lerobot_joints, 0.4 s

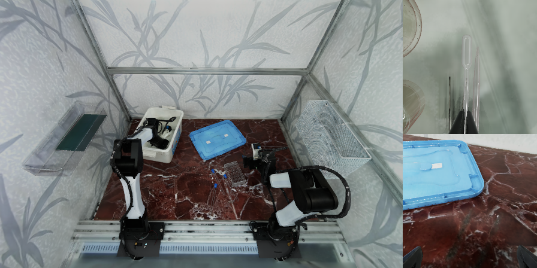R joints 5 90 23 39 -5 -7, 381 -260 64, 86 16 -48, 21 -98 5, 95. L joints 0 122 89 -40 13 28, 466 266 30, 27 -22 -94, -52 -85 5, 3. Camera -144 33 884, 64 0 -77, 0 -100 0
{"right_j1.pos": 4.9, "right_j2.pos": 90.3, "right_j3.pos": 22.8, "right_j4.pos": 39.2, "right_j5.pos": -4.8, "right_j6.pos": -6.8, "right_grip.pos": 100, "left_j1.pos": 0.1, "left_j2.pos": 122.3, "left_j3.pos": 88.5, "left_j4.pos": -39.5, "left_j5.pos": 12.8, "left_j6.pos": 28.5, "left_grip.pos": 3}

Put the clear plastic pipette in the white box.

{"right_j1.pos": 4.9, "right_j2.pos": 90.3, "right_j3.pos": 22.8, "right_j4.pos": 39.2, "right_j5.pos": -4.8, "right_j6.pos": -6.8, "right_grip.pos": 100, "left_j1.pos": 0.0, "left_j2.pos": 122.4, "left_j3.pos": 88.7, "left_j4.pos": -39.2, "left_j5.pos": 13.4, "left_j6.pos": 28.4, "left_grip.pos": 0}
